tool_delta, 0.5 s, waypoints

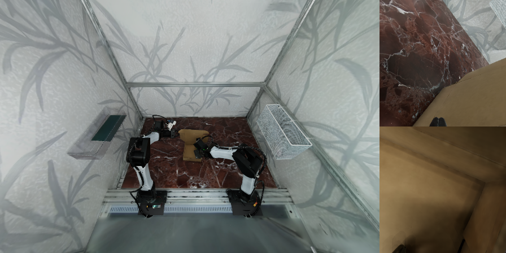R 83 860 435, -14 88 46, 95 -2 32, 66. L -84 744 546, 92 31 24, 40 -69 -61, 0. Camera 878, 0 77 64, 100 1 0

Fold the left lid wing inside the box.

R486507502496494497501 L462534487500500500501
